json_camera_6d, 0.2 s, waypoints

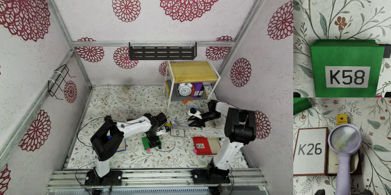R 305 173 907, -74 40 54, 15 -68 72, 46. L 35 269 847, 8 62 78, 29 74 -61, 92. Camera 880, 0 -64 -77
{"right": {"position": [0.305, 0.173, 0.907], "rotation": [-0.655, -0.613, -0.443, 0.151, -0.680, 0.717], "gripper": 0.046}, "left": {"position": [0.035, 0.269, 0.847], "rotation": [0.954, -0.273, 0.123, 0.290, 0.739, -0.608], "gripper": 0.092}}

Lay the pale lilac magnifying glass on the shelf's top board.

{"right": {"position": [0.300, 0.174, 0.915], "rotation": [-0.652, -0.612, -0.448, 0.168, -0.692, 0.702], "gripper": 0.041}, "left": {"position": [0.038, 0.272, 0.853], "rotation": [0.953, -0.279, 0.115, 0.290, 0.742, -0.604], "gripper": 0.092}}
